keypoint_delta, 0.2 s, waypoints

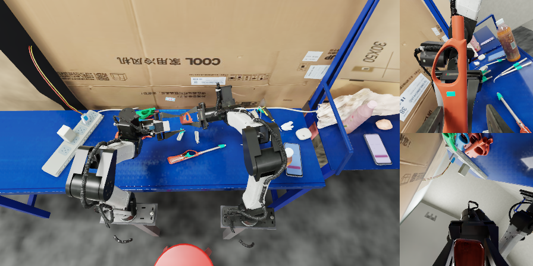R -48 776 489, -97 22 -6, 18 55 -82, 33. L -60 740 448, 98 1 18, 15 53 -83, 50. Camera 951, 2 88 48, 100 -2 0

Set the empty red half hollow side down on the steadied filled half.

R500499501501505493500498504 L506498506502501506496496512
